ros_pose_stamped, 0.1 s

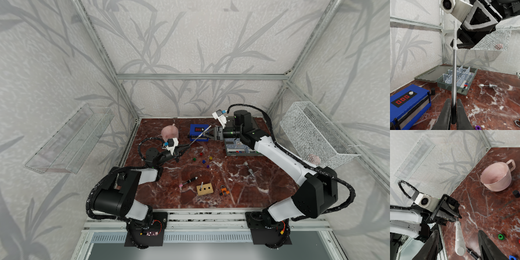R 346 -1 293, 19 94 -30, 66 -34 -67, 45. L 316 98 215, 39 -91 11, -92 -39 0, 6. Camera -45 55 798, 63 1 -77, 0 -100 -1
right_pose: {position: {x: 0.3462, y: -0.0005, z: 0.2928}, orientation: {x: -0.770, y: -0.234, z: -0.282, w: 0.522}}
right_gripper: {position: 0.0450}
left_pose: {position: {x: 0.3164, y: 0.0977, z: 0.2153}, orientation: {x: 0.558, y: -0.368, z: 0.620, w: 0.410}}
left_gripper: {position: 0.0059}

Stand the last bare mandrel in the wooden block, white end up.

right_pose: {position: {x: 0.3530, y: 0.0055, z: 0.2939}, orientation: {x: -0.769, y: -0.236, z: -0.288, w: 0.520}}
right_gripper: {position: 0.0444}
left_pose: {position: {x: 0.3163, y: 0.0977, z: 0.2152}, orientation: {x: 0.558, y: -0.368, z: 0.621, w: 0.409}}
left_gripper: {position: 0.0000}
